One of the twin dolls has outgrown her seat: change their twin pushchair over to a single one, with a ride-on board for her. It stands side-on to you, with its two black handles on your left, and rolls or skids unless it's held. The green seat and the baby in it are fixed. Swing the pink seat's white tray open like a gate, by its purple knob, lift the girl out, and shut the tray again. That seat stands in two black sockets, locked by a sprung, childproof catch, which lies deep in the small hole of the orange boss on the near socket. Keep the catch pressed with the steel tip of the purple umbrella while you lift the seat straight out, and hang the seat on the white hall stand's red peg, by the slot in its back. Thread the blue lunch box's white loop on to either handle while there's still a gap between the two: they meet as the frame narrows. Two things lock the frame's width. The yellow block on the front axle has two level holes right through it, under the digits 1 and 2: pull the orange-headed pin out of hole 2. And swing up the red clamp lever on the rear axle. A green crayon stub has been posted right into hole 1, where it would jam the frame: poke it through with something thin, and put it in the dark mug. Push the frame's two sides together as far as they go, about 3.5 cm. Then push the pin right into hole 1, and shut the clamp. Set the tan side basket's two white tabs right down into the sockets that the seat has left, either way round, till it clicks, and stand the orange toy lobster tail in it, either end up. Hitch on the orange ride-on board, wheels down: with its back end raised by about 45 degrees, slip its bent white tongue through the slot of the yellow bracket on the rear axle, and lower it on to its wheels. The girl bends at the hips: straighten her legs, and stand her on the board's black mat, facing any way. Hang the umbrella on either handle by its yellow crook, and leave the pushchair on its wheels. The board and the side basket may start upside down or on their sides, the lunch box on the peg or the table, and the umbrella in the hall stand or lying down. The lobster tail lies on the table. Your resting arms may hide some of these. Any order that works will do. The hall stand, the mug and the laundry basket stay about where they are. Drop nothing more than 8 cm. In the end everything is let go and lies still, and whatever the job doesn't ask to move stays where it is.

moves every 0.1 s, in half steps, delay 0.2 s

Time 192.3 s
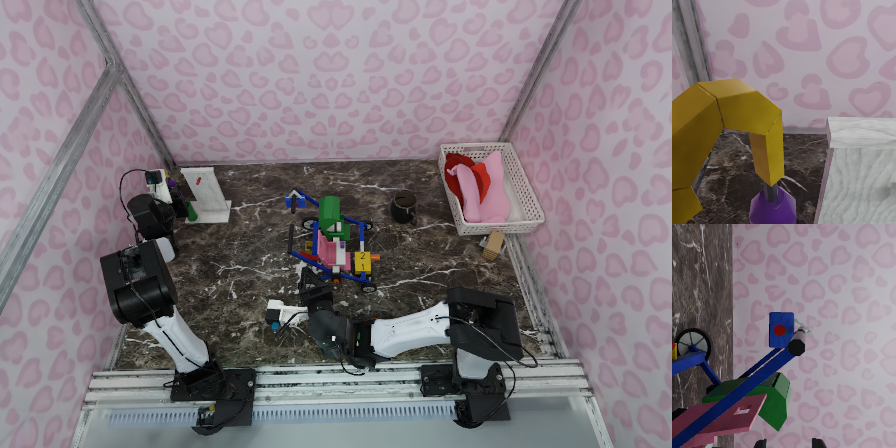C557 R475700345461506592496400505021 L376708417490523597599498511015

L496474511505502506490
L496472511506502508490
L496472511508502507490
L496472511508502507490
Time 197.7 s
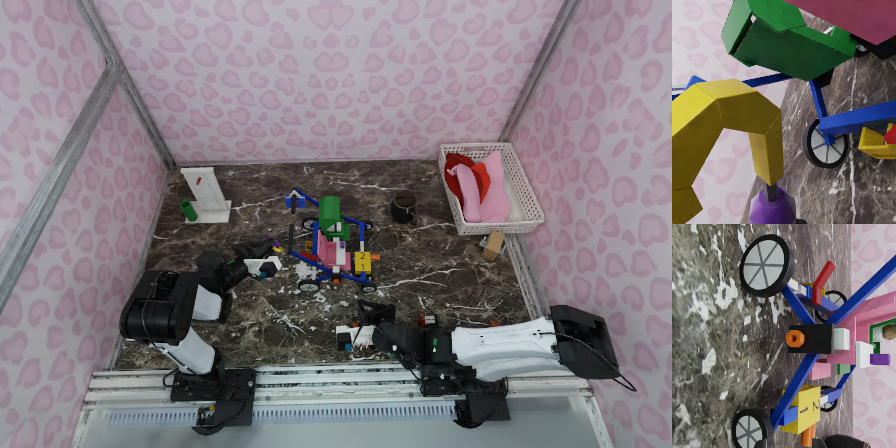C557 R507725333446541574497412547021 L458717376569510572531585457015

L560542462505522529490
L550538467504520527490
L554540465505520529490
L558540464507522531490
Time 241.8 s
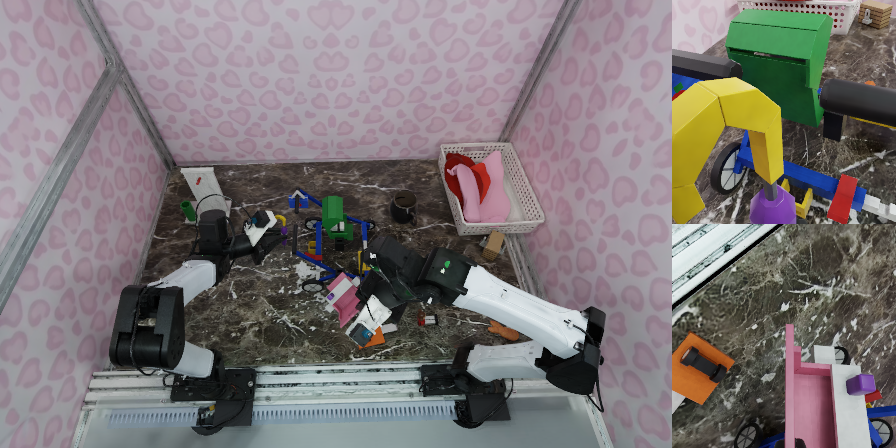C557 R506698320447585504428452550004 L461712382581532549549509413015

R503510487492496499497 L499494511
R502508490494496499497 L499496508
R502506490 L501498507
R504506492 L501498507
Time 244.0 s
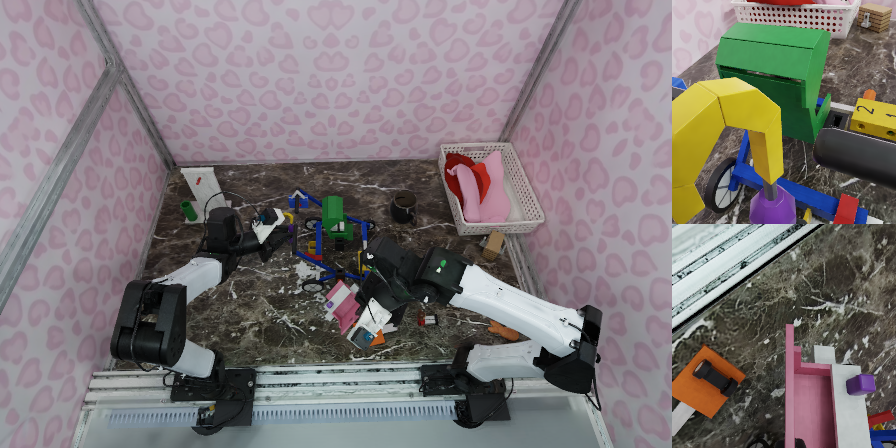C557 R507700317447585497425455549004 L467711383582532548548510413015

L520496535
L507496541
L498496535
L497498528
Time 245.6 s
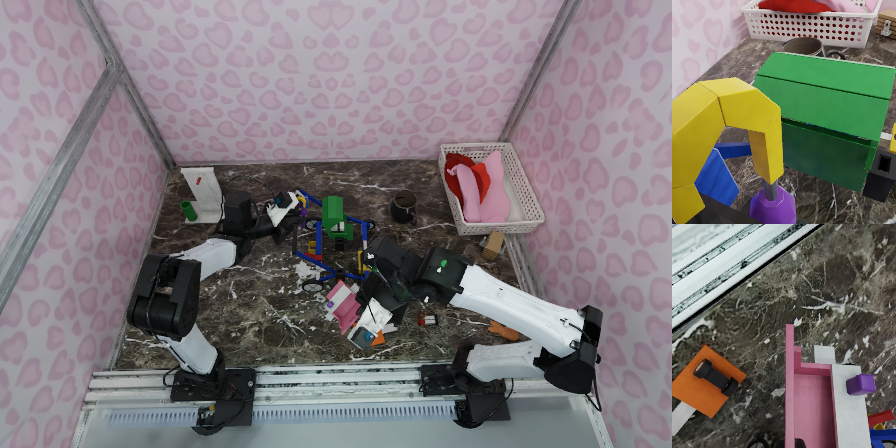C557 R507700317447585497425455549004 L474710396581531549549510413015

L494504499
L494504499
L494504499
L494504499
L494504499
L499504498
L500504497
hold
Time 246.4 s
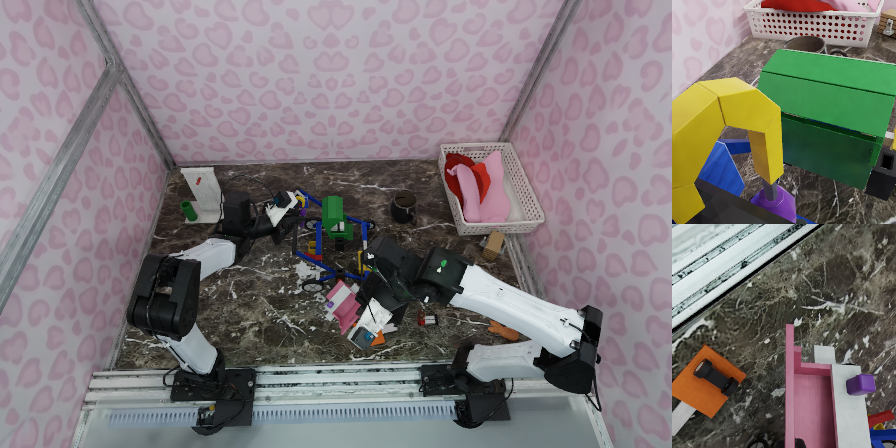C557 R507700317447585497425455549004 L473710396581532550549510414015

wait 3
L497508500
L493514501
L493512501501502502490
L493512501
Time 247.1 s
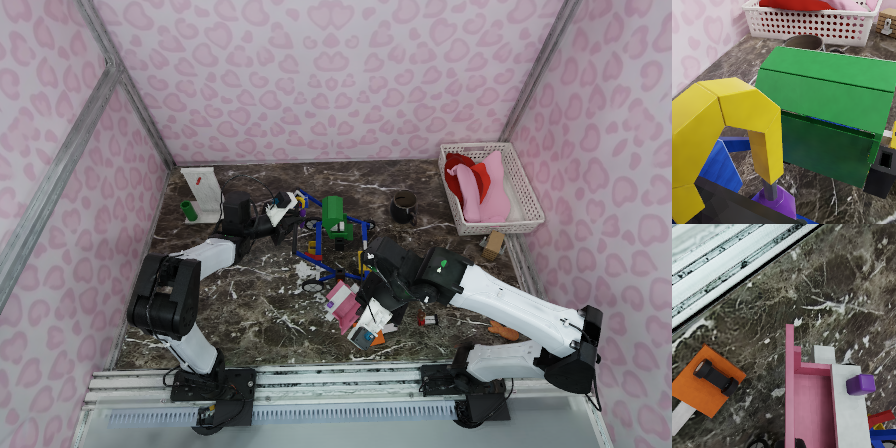C557 R507700317447585497425455549004 L473711396581532549549509413015

L496514498
L497512500
L499514498
L497516497
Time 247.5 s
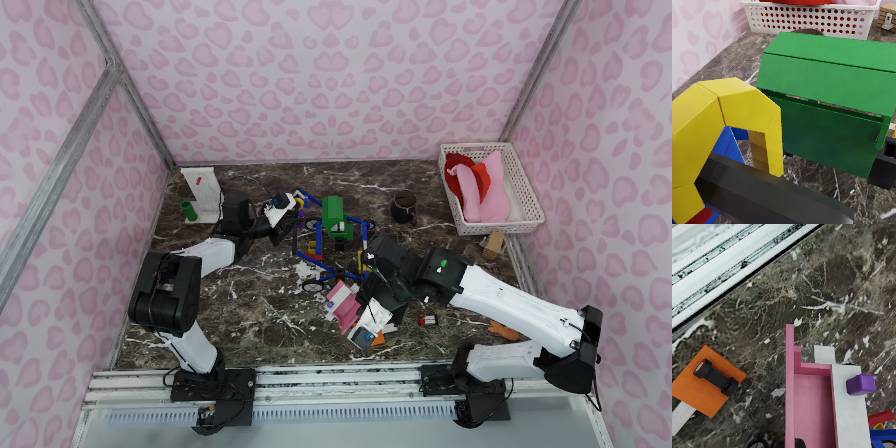C557 R507700317447585497425455549004 L472713396581532549548510413015

L499518496
L498518494
L499518493
L499514493
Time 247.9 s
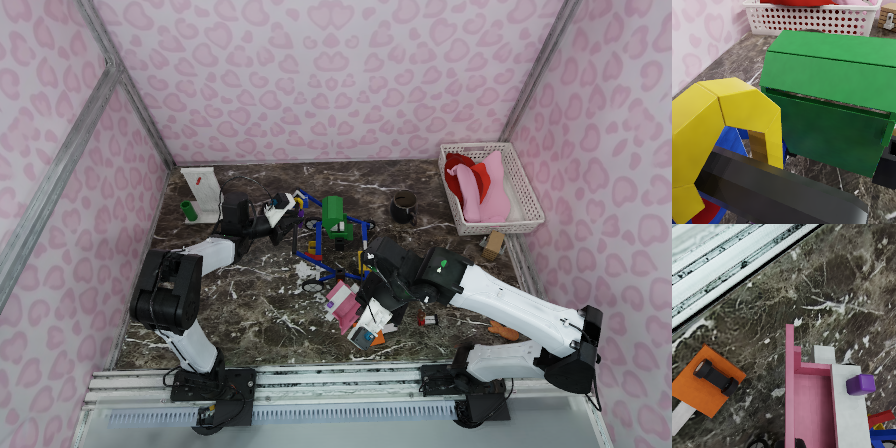C557 R507700317447585497425455549004 L471713397581532549548511413015

L499512493
L499514493
L499512493
L499512493
L499512493
L499512493
L499512493
L499512493
L501508494
L500504497
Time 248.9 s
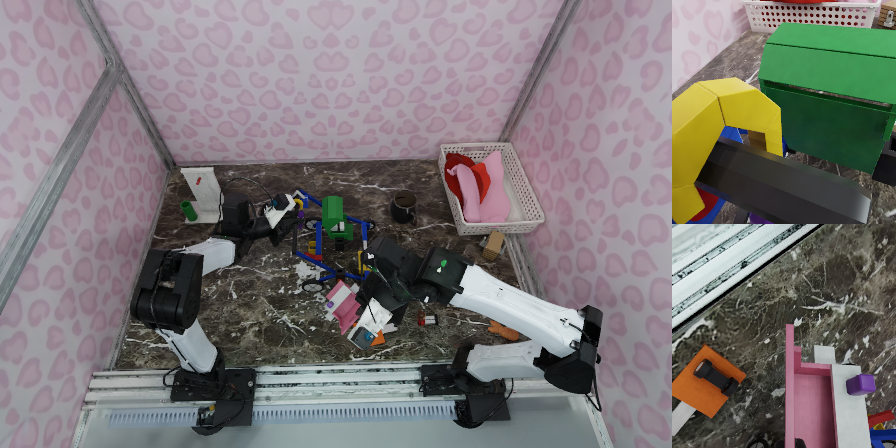C557 R507700317447585497425455549004 L471714397581532549548511413015

L500504497
L500504497
L500504497
L500504497
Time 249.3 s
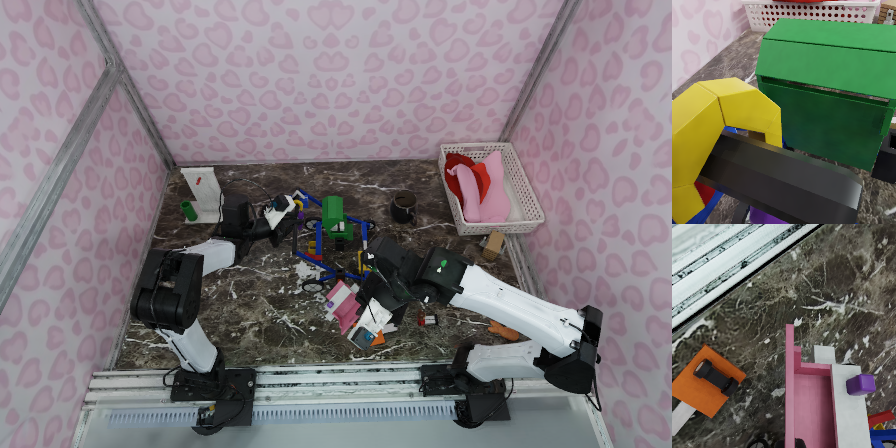C557 R507700317447585497425455549004 L471715396581532549548511413015

L500504497
L500504497
L500504497
L500504497
L500504497
L500504497
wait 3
L500502497498500501517
L500502497498500501517
L484496490498500501514
L470484485
L467476485
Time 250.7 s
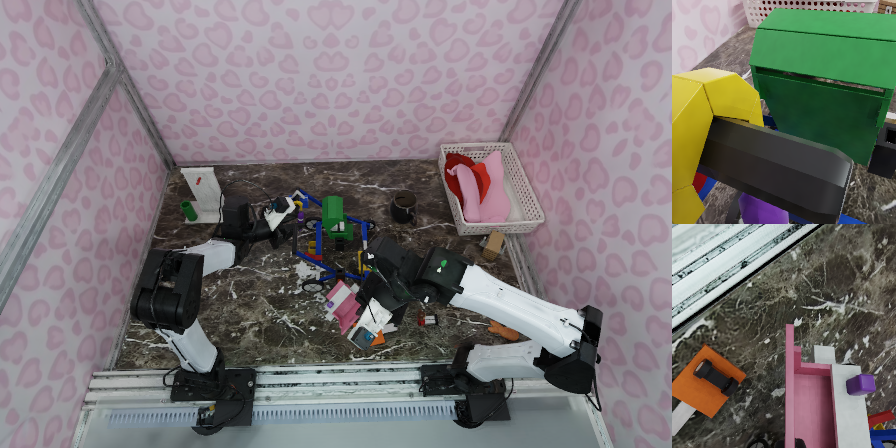C557 R507700317447585497425455549004 L471716395581533548548510413030

L469464487507500499500
L477458488509502498500
L480462488509502498500
L482468491506502498500
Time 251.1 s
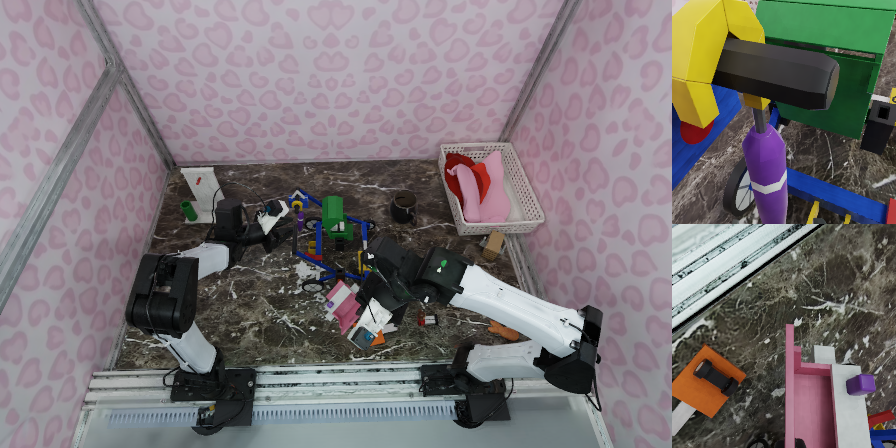C557 R507700317447585497425455549004 L466717393581535548548508413031

L484470493507500499500
L484468493507500499500
L484466493509500498500
L488468494509500498500
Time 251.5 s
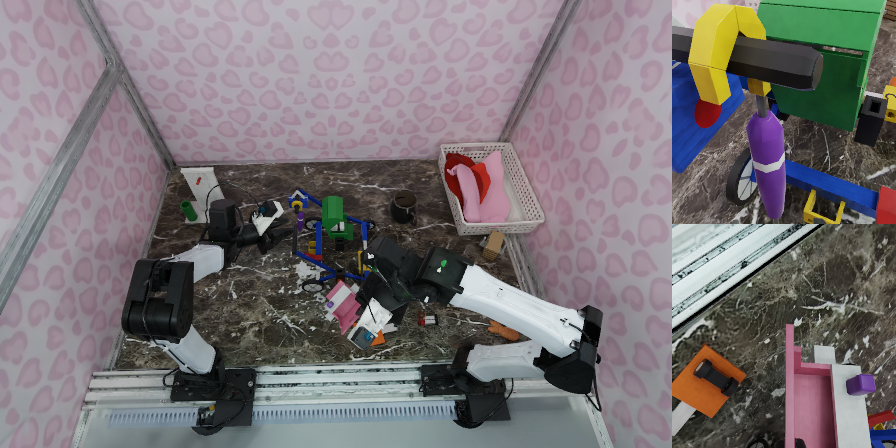C557 R507700317447585497425455549004 L464716391581535548548508413031

L490470498509502498500
L492472496507502499500
L493472501507500499500
L494470502509500498500
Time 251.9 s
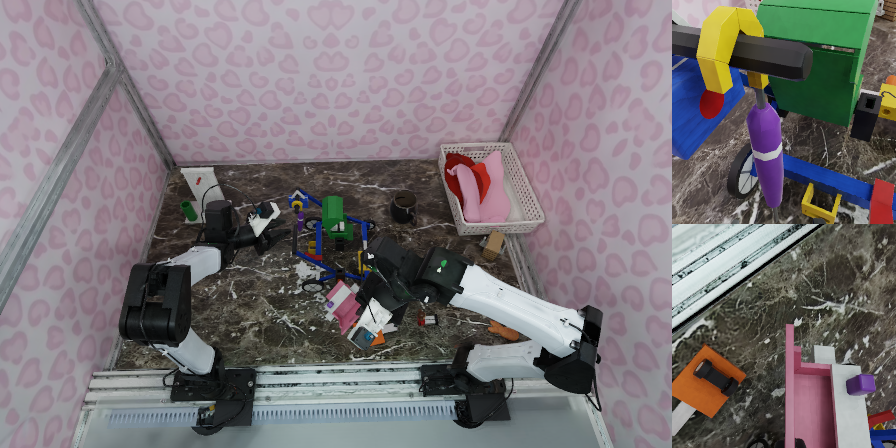C557 R507700317447585497425455549004 L462715390581534548548508413031

L497470503509500498500
L497470503509500498500
L497470503509500498500
L495470504509500498500
L495470504509500498500
L497472505509500498500
L498472504509500498500
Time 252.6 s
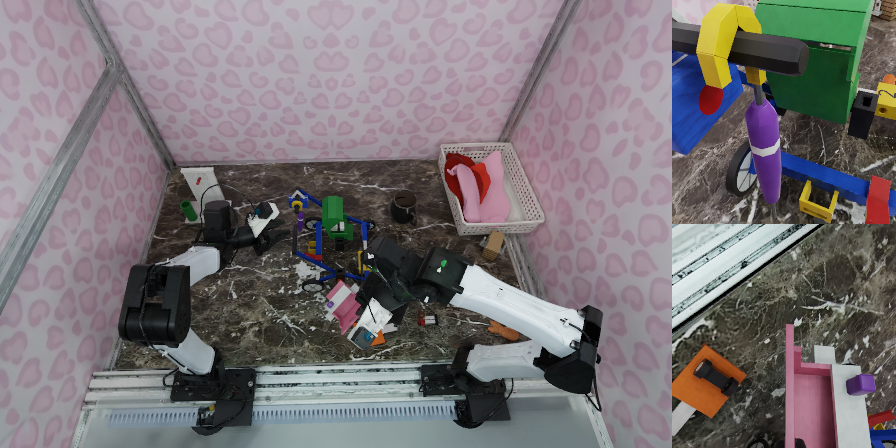C557 R507700317447585497425455549004 L462715389581534547548508412031

L498472504509500498500
L498472504507500499500
L497472505507498499500
L498472504509498498500
L497470505510498500500
L497470505510498500500
L498468507510500500500
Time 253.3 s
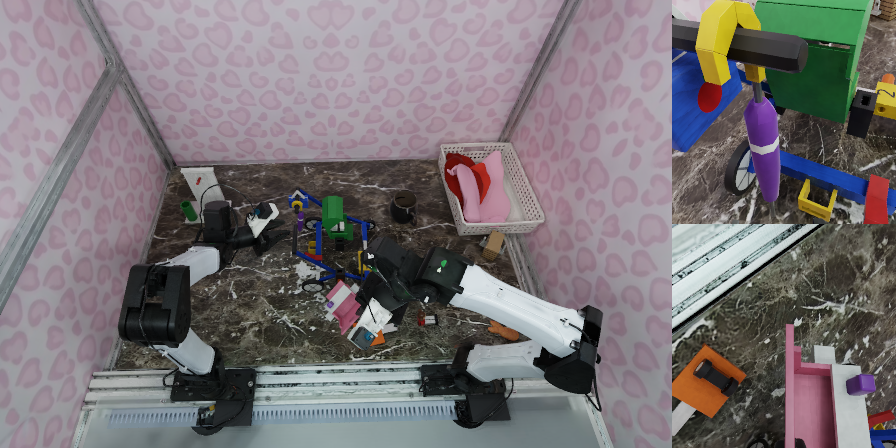C557 R507700317447585497425455549004 L461715389581535547548507412031

L498468507510498500500
L498468507510498500500
L496468508510498500500
L496470508510498500500
L498470507510498500500
L496470508510498500500
L496470508510498500500
L498470507510498500500
L496470508510498500500
L477436485513506503524
L459404461513512507524
L448372442519520511530
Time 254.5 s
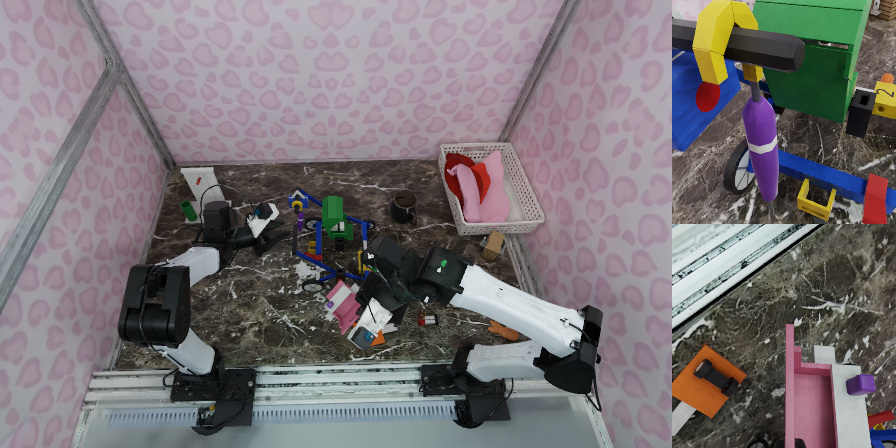C557 R507700317447585497425455549004 L461715389581535547547507412036

L452360428521528514517
L478394409517538515521
L503430395510544515513
L532466390508550514516
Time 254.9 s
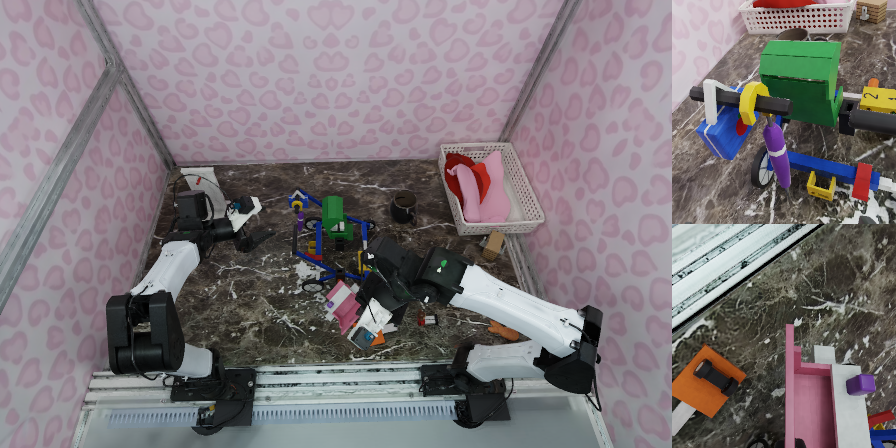C557 R507700317447585497425455549004 L453697383582535546541520411074

L546478394511550514509
L557486402517550512508
L565486409522550511500
L566484419524548511500
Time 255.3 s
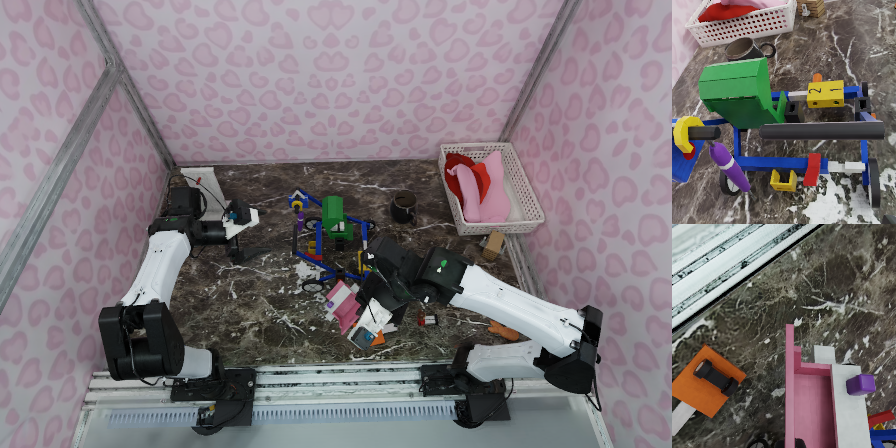C557 R507700317447585497425455549004 L456693370587541528518527405092

L563484426526546510500
L562488430527544511500
L558492432526542513500
L558494435526542513500
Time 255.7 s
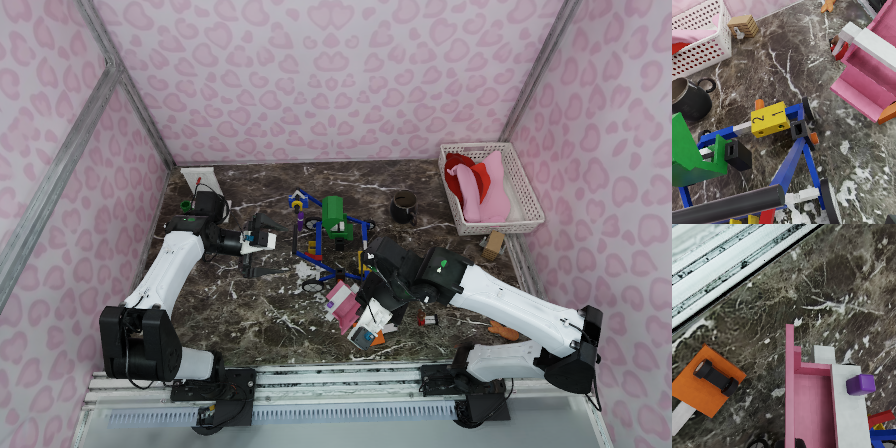C557 R507700317447585497425455549004 L469694357590543508491536407095

L557496436526540513500
L556496439526540513500
L555496440527540514500
L553496445527538514500
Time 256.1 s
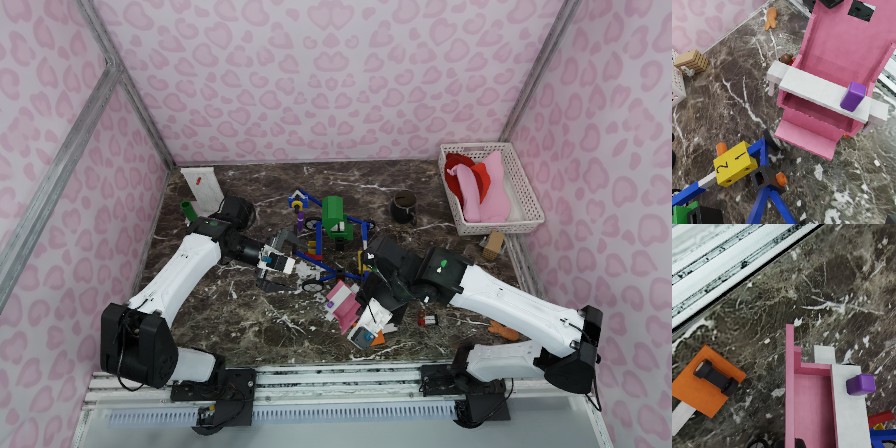C557 R507700317447585497425455549004 L480696345587548490466544417095

L549494453526534513500
L535494470520524509500
L531498481516518507500
L529498485513514507500
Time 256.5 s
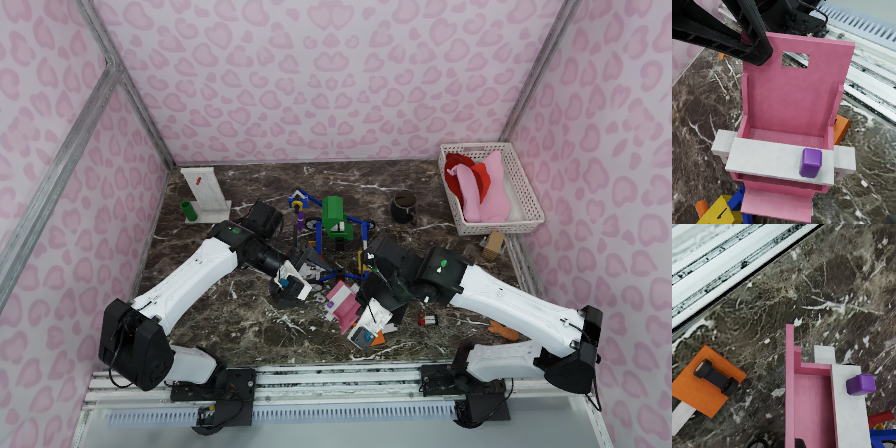C557 R507700317447585497425455549004 L490697333580555477446550432095

L528496487512514506500
L527490489513512503500
L522490498511506501500
L520492502508502501500
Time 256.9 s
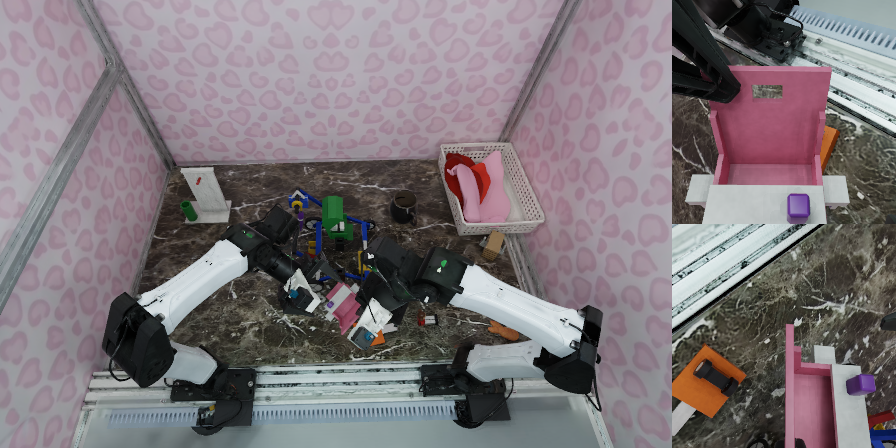C557 R507700317447585497425455549004 L495700328575559471437550441095

L519494505507500499500
L518496503
L515496503
L514498502
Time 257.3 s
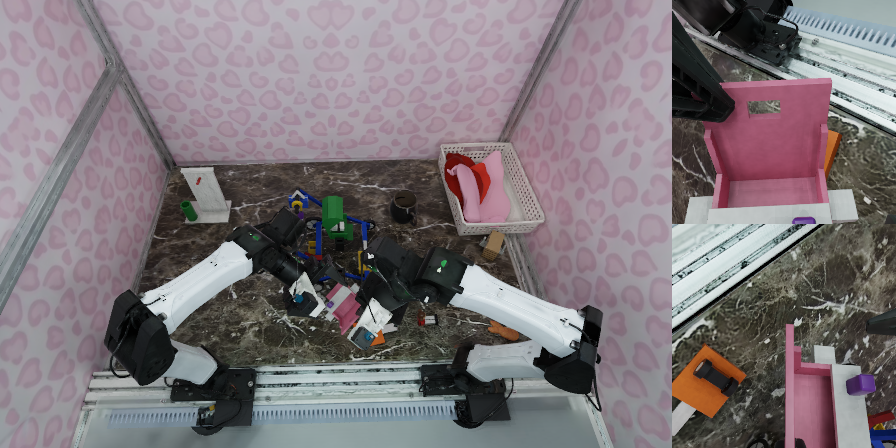C557 R507700317447585497425455549004 L497700327574560470435552444095

L511502501
L508500501
L505498503
L504496505
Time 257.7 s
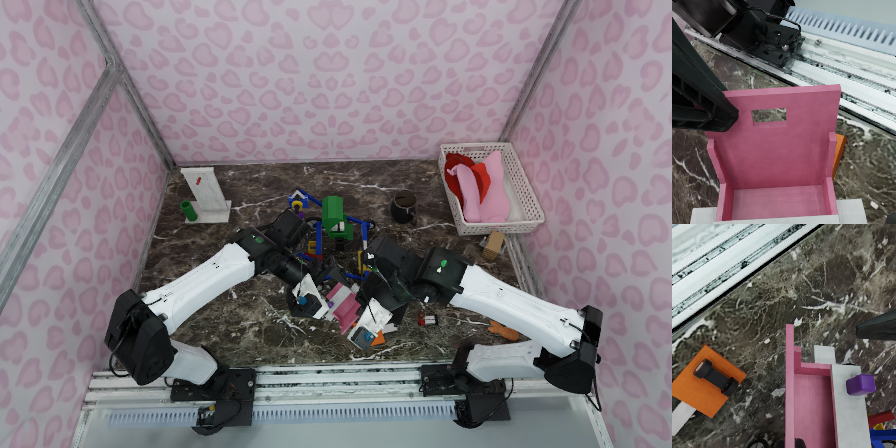C557 R507700317447585497425455549004 L499701326574560471435553445095

L503496503
L501496502
L501496502
L503496500
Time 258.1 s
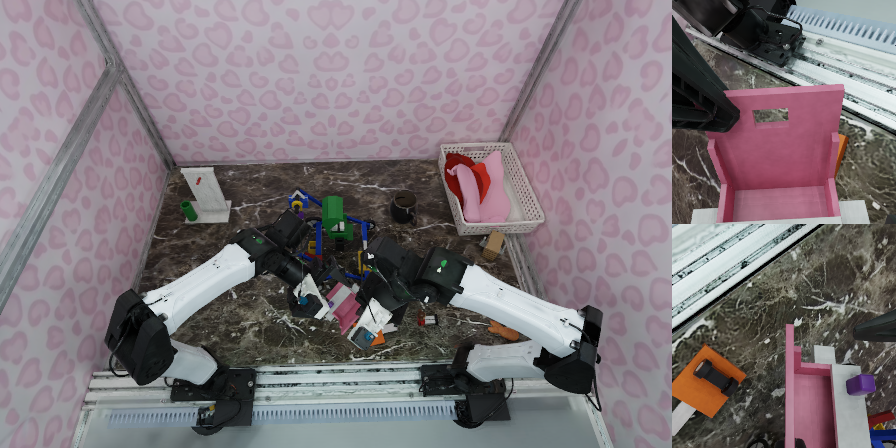C557 R507700317447585497425455549004 L499701327575560471436553445095

L503496500
L501496502
L501496502
L501496502
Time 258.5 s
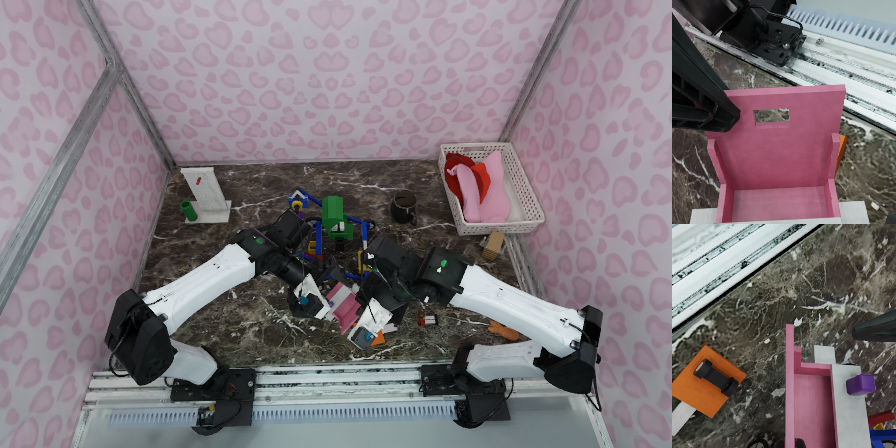C557 R507700317447585497425455549004 L499701327574560471436552444095

L501496502
L501496502
L501496502
L501496502
L501496502
L501494502
L501494502
L501494502
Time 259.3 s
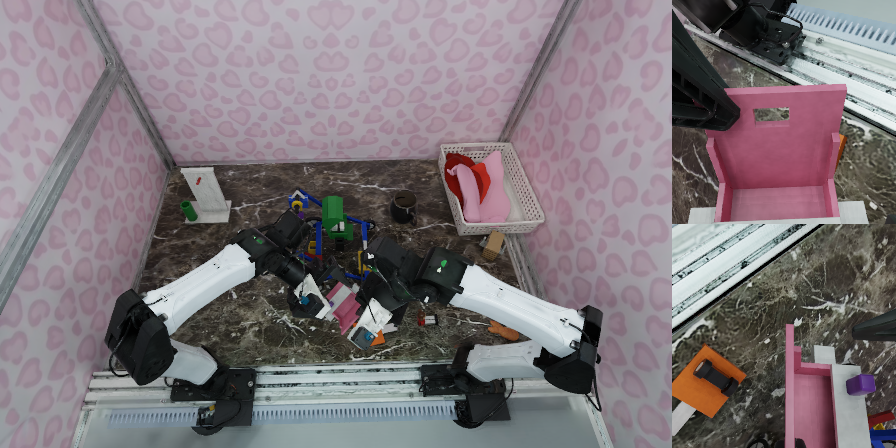C557 R507700317447585497425455549004 L499701327574561472436552443095

L501494502
L501494502
L501494502
L501494502
L501496502
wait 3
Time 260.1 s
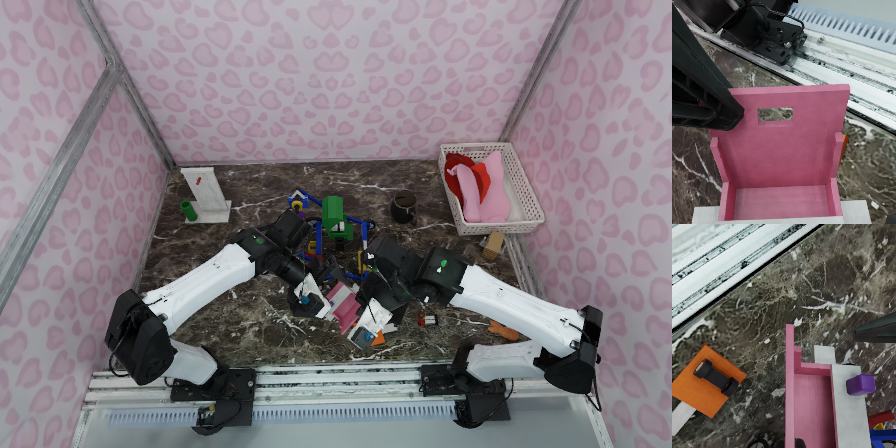C557 R507700317447585497425455549004 L499701327574561472436552443095

L509504495
L517510492
L520514489
L515518493
L511524494
L509524495
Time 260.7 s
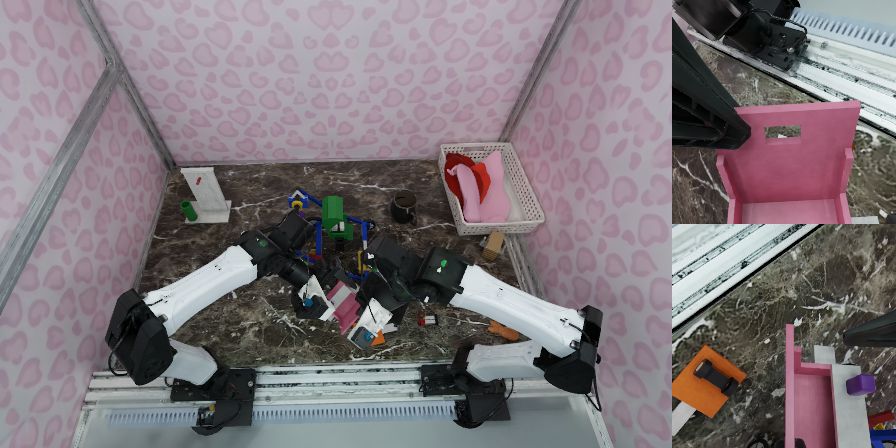C557 R507700317447585497425455549004 L502701325575560472436554445095

L511526494
L507522497
L505522496497500503500
L505522496
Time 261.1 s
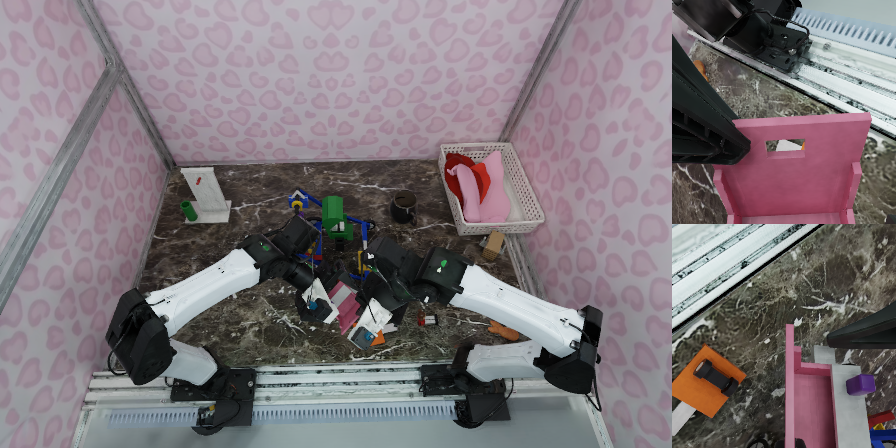C557 R507700317447585497425455549004 L504702325575560472436554445095

L502522496
L501520494
L497520497495498504500
L497520497495498504500
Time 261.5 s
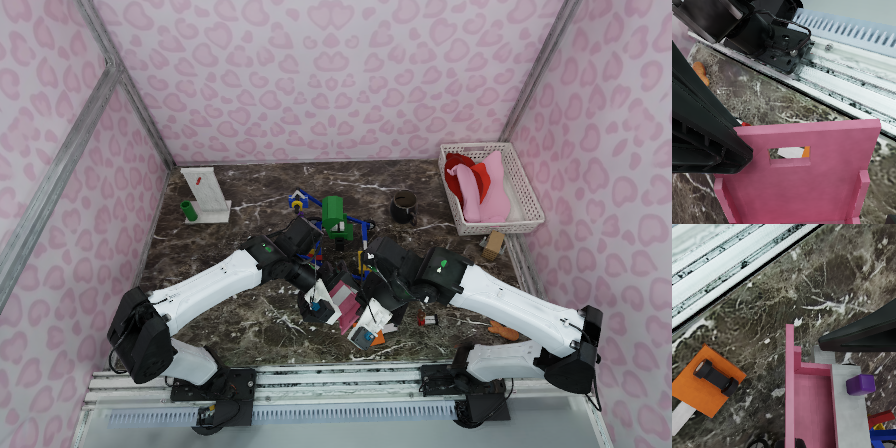C557 R507700317447585497425455549004 L505702325575560472436554445095

L496520495495500504500
L496520495
L496520495
L496518495
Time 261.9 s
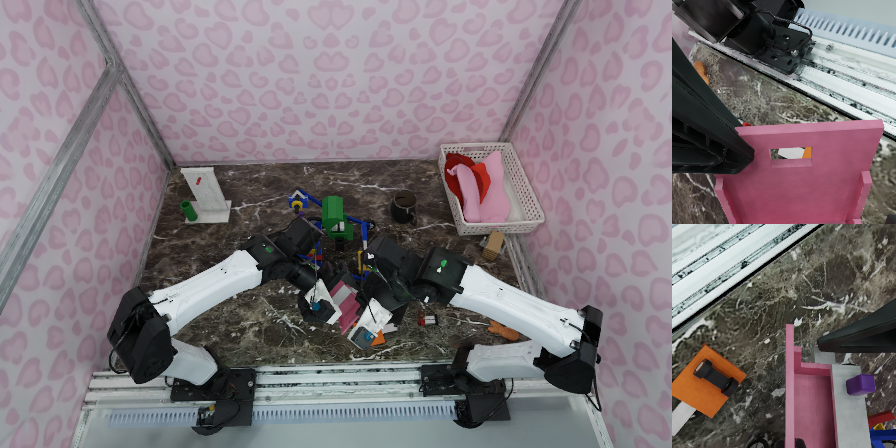C557 R507700317447585497425455549004 L505702325575560472436554445095

L496518495
L496516495
L497512497
L497512497
L497510497
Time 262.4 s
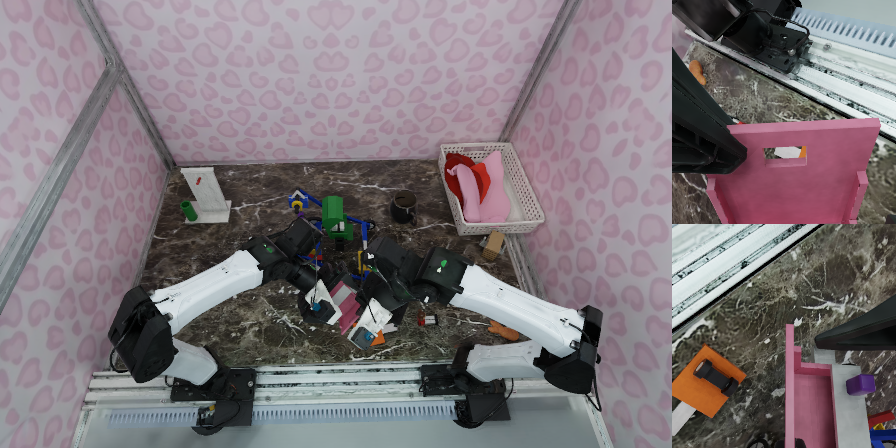C557 R507700317447585497425455549004 L505704324575560471436553444095

L497510497
L497510497
L497510497
L497510497
L497510497
L499506498
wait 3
